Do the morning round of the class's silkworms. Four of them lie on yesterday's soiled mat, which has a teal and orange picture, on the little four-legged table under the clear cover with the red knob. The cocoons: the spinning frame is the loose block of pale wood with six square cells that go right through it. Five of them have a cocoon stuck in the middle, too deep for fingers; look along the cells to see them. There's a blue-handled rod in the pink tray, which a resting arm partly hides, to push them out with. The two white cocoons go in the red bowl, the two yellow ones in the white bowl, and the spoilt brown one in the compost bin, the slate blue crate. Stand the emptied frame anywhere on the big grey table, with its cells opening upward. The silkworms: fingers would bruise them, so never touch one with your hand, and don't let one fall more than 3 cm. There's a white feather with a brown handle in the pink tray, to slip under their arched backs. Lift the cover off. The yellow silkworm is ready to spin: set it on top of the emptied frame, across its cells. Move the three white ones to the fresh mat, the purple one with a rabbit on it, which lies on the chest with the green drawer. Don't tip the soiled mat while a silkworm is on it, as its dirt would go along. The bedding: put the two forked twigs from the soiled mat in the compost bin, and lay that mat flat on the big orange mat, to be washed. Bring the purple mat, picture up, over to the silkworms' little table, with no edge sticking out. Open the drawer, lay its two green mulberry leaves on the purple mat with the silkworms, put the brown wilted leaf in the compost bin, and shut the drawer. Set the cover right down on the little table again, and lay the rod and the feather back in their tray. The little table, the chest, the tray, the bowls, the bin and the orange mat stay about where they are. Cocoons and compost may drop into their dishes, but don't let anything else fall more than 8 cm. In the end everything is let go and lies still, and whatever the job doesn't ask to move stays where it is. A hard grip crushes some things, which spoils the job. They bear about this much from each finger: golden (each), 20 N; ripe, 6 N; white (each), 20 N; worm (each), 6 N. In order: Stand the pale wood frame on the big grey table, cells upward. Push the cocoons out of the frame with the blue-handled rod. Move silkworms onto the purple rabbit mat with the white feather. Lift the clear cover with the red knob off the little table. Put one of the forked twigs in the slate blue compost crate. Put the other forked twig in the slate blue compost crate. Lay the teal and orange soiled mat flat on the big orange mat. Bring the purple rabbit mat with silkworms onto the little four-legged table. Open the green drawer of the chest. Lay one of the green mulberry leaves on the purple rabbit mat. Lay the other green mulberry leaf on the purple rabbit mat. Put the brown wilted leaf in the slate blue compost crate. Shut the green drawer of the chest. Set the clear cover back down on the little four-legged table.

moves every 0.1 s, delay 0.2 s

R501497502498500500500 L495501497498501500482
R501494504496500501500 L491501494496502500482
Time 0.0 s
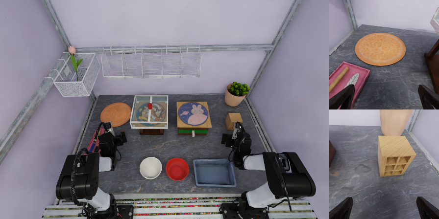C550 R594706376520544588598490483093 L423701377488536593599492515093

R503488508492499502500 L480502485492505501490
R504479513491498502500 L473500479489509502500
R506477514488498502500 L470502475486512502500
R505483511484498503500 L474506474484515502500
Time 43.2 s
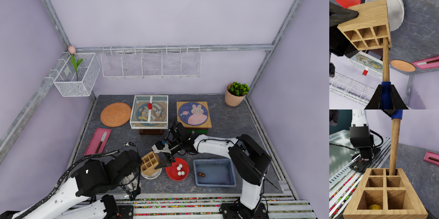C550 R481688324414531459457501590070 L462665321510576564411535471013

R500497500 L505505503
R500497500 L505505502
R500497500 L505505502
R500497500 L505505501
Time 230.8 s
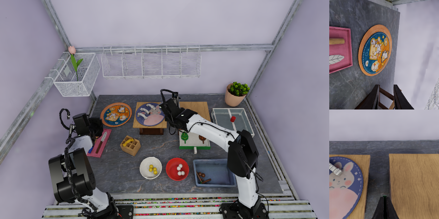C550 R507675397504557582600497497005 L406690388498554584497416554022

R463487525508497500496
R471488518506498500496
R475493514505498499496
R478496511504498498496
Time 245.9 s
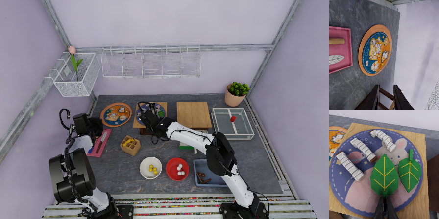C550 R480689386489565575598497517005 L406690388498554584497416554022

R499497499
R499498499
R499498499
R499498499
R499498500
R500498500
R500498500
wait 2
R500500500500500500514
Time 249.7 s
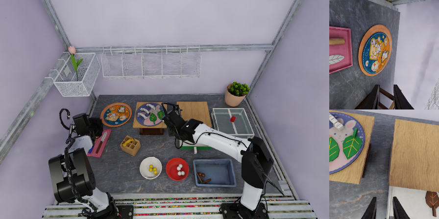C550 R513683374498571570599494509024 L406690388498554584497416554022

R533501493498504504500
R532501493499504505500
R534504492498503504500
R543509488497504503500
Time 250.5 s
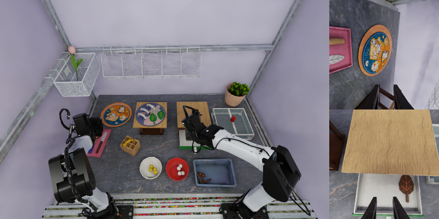C550 R535687368503575566600496501024 L406690388498554584497416554022

R536518490497504502500
R528525492497503503500
R519533495497503503500
R512532498497503503500
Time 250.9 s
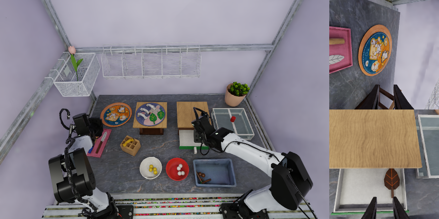C550 R547693365506577563600495496024 L406690388498554584497416554022

R506525501499502503500
R503524503499501503500
R503524502499501503500
R503521502
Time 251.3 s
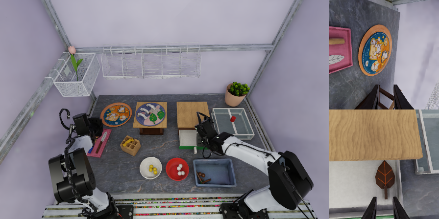C550 R549701365507579561600496494024 L406690388498554584497416554022

R502518501
R502515501
R503513500
R503513499
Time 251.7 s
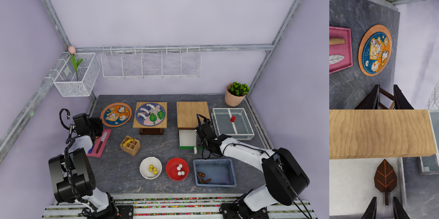C550 R549705366507579562600497493024 L406690388498554584497416554022

R504514498
R504515497
R504516496
R504513497
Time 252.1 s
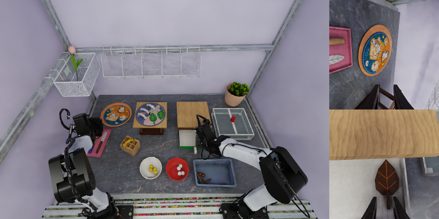C550 R549707366506578562600497493024 L406690388498554584497416554022

R504510497
R504508497
R504508497
R505509496
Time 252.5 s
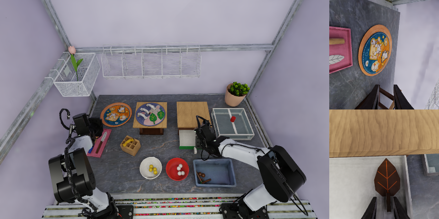C550 R549708366506578562600498493024 L406690388498554584497416554022

R505509496
R504507496
R502504498
hold
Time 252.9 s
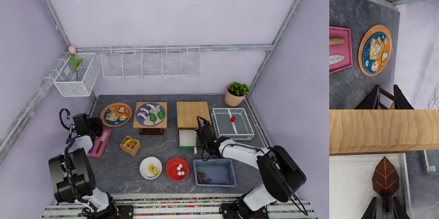C550 R550710365506579561600498493024 L406690388498554584497416554022

hold
hold
hold
hold
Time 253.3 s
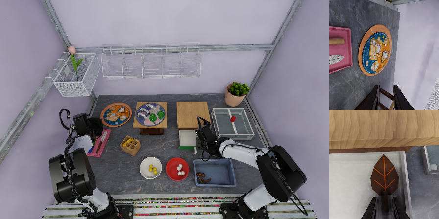C550 R550710365505579561600498493024 L406690388498554584497416554022

R500500500500500499476
R500500500500500499476
R500500500500500500492
hold
hold
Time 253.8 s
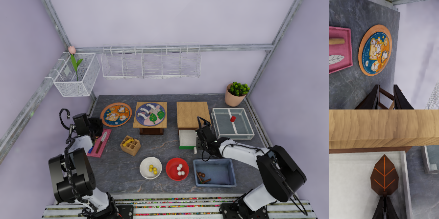C550 R550710365505579561600498493005 L406690388498554584497416554022

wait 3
R500493500
R500487500
R500479497
R500471493
R499470482
R498471473
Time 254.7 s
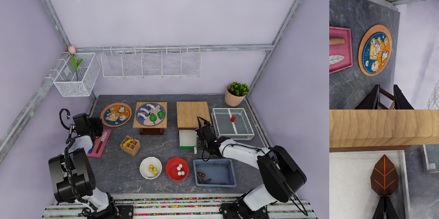C550 R551709364506580559600497493005 L406690388498554584497416554022

R499478468502494500496
R503487465501489499496
R507492468500484498496
R503492472500478499496
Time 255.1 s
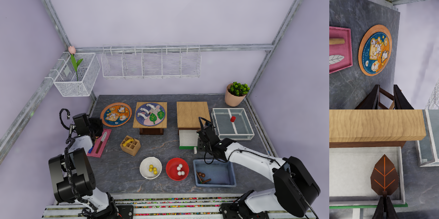C550 R550701356502579562600499497005 L406690388498554584497416554022

R498490475500474500496
R497491475500471500496
R498492474500471500496
R498493473500470500496
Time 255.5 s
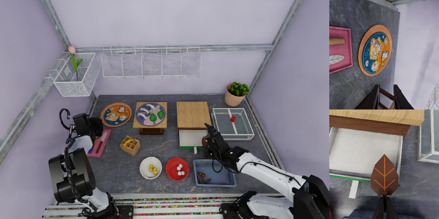C550 R552699348490578562598499518005 L406690388498554584497416554022

R497496469500470500496
R497498466500470500496
R496502461500471500496
R497504461500474500496
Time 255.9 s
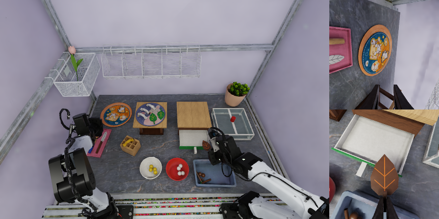C550 R553697341474577558591499542005 L406690388498554584497416554022

R496504467499479500496
R497504471499483500496
R497504475499486500496
R498505477499488500496
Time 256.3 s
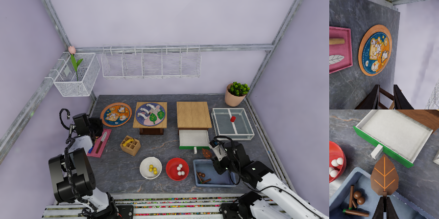C550 R554698331463577553581498559005 L406690388498554584497416554022

R498503480499490501496
R498503483499492501496
R498502486499493501496
R498502487499493501496
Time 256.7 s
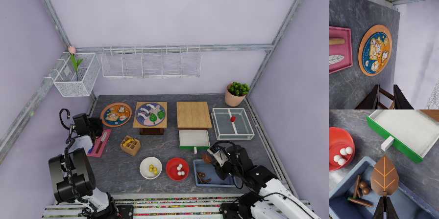C550 R554699326459577549576498565005 L406690388498554584497416554022

R498501487499493501496
R498501486499493501496
R498501488499495501496
R498501491499496501496
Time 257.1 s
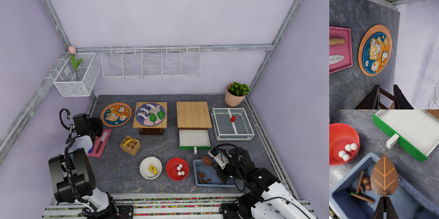C550 R554699323457576548573498569005 L406690388498554584497416554022

R498500494499497501496
R497500495500497502496
R497499495500497502496
R497499496500497502496
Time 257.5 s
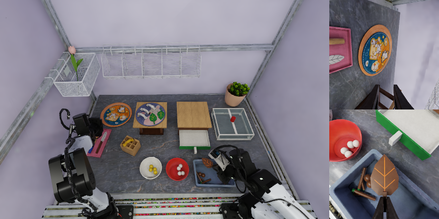C550 R554700322457577547572498570005 L406690388498554584497416554022

R498498497
R498499498
hold
hold
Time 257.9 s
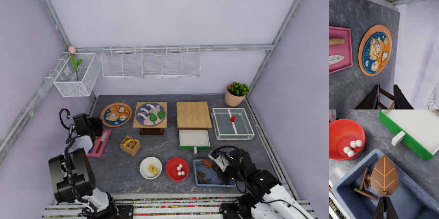C550 R554699321455576546570499571005 L406690388498554584497416554022

hold
hold
R500500500500500500514
R500500500500501500511
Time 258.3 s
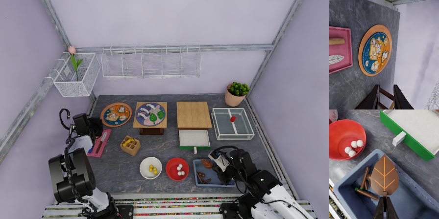C550 R554699321454576546570499572005 L406690388498554584497416554022

R500500500500501500508
hold
hold
hold
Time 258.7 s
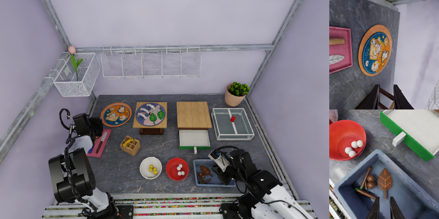C550 R554699321454576546570499572015 L406690388498554584497416554022

hold
hold
R499500503500503500521
R497500506501505500521
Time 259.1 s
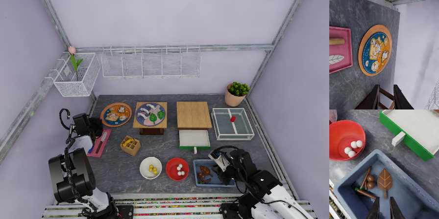C550 R554699321455576546571499571015 L406690388498554584497416554022

R492499514502511500512
R488498522503517501500
R486496530505524502500
R486492537507529503500
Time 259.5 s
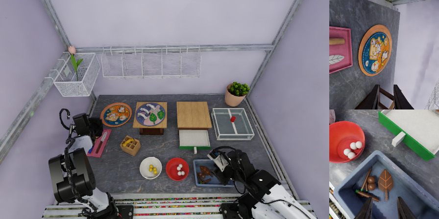C550 R551700322458577547574499568036 L406690388498554584497416554022

R486488541509532504500
R485483543511533506500
R482477545513534507500
R481475545514533508500
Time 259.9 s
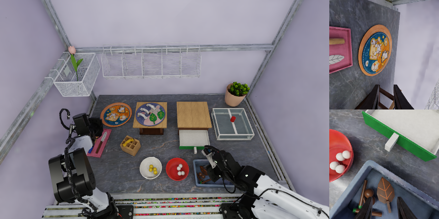C550 R547704329473579555587495549036 L406690388498554584497416554022

R482475545514533508500
R483477543513533507500
R486483538512530506500
R488488533511526506500
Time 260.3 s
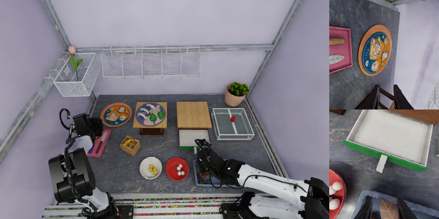C550 R541702339490575566597494522036 L406690388498554584497416554022

R494498526509520505500
R496506520508514504500
R497512516507509503500
R497516514506506503500
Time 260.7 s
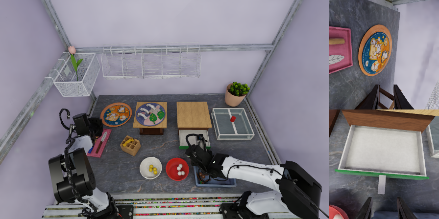C550 R538704346502571570600495502036 L406690388498554584497416554022

R500518515505504502500
R501516518504503501500
R500507530504502501500
R500501540504501501500
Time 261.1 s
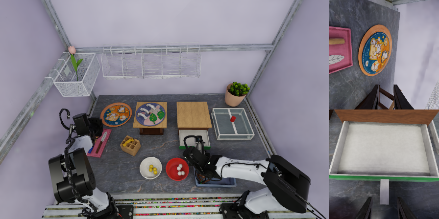C550 R537711349503570572600497499036 L406690388498554584497416554022

R499497546503500500500
R494493549503498501500
R492491551504498502500
R492491548504498502500
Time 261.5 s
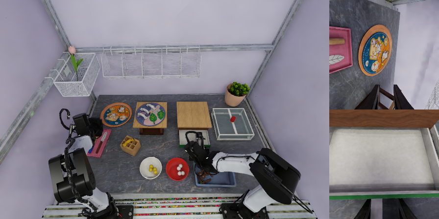C550 R539713359506570571600496496036 L406690388498554584497416554022

R492491538504497502500
R492491533504497501500
R494492529503498501500
R495493529503498501500
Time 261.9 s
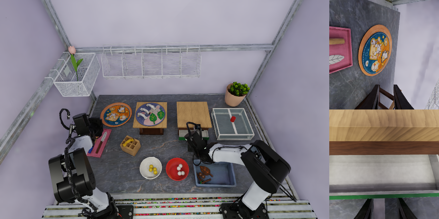C550 R539713369505569572600497496036 L406690388498554584497416554022

R496493527503499501500
R496493521503499501500
R496493520504499501500
R497493519503499501500
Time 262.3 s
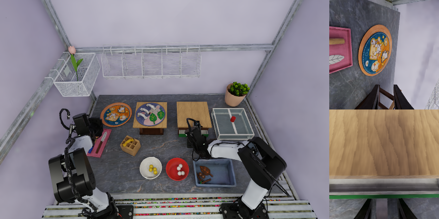C550 R538713374504570572600497497036 L406690388498554584497416554022

R497494520503499501500
R497494521503500501500
R497494521503500501500
R497494519503499501500
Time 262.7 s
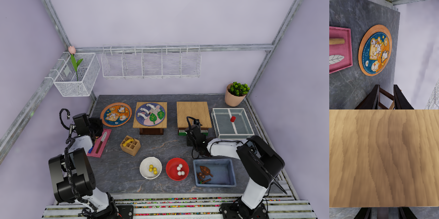C550 R538713376504570572600497497036 L406690388498554584497416554022

R498494516503499501500
R498494513503499500500
R498494512503500500500
R498494513503500501500
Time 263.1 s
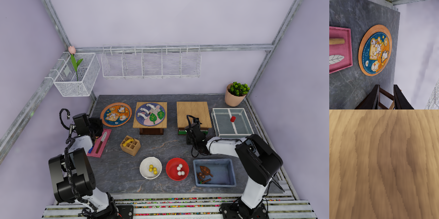C550 R538713378504570572600497498036 L406690388498554584497416554022

R498494512503500501500
R498494511503500501500
R499495507
R499496504
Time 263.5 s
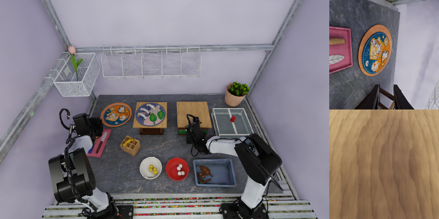C550 R538712380503569572600498498036 L406690388498554584497416554022

R499497503
R499497504
R499497496
R499496488
R499496474
R500495460
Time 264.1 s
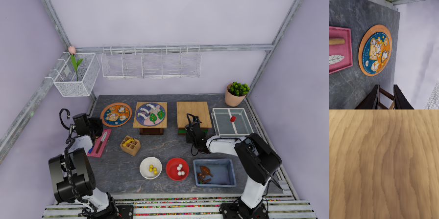C550 R538712380503569573600498498036 L406690388498554584497416554022

R504490455
R509485458
R526471471499503499500
R539461477498504497500
